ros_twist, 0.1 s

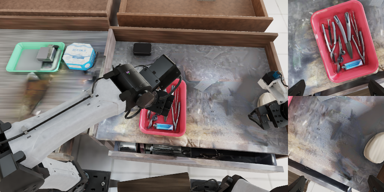R 251 -351 158, 32 17 -93, 44 -90 -1, 94. L 263 11 166, 36 -12 -93, -32 -95 0, 93. Camera 10 0 704, 44 6 -90, 8 -100 -3

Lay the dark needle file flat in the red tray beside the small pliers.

finished: true
